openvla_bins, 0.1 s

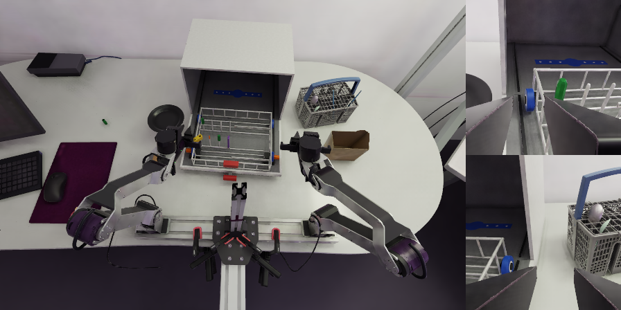R 248 -74 872, 8 -63 77, 100 8 -4, 29. L -175 -102 911, 19 -63 75, 98 16 -12, 27. Camera 920, 1 -48 -88

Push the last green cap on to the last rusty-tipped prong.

128 128 128 128 128 128 87 121 126 129 128 125 123 81
